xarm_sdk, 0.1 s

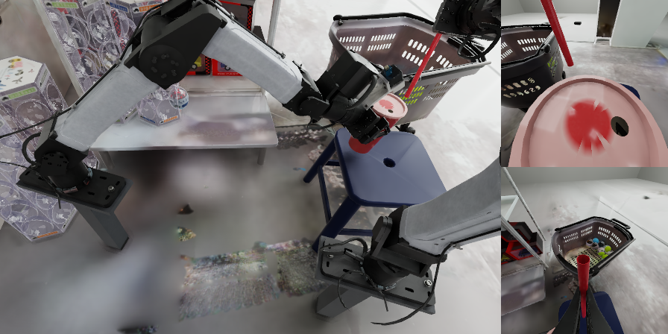R 426 -336 479, 89 3 -46, 3 -100 0, 9. L 328 -278 279, 51 -74 -43, -83 -56 -2, 76. Camera -229 -88 690, 61 10 -78, 27 -96 9
right.set_servo_cartesian([426.3, -335.5, 478.6, 179.9, -62.7, 1.9])
right.set_gripper_position(78)
left.set_servo_cartesian([328.3, -278.0, 278.5, -177.7, -64.2, -57.9])
left.set_gripper_position(687)

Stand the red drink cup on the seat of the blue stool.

right.set_servo_cartesian([426.3, -335.5, 478.7, 179.9, -62.8, 1.9])
right.set_gripper_position(0)
left.set_servo_cartesian([319.7, -300.1, 288.2, -179.5, -66.8, -62.9])
left.set_gripper_position(588)
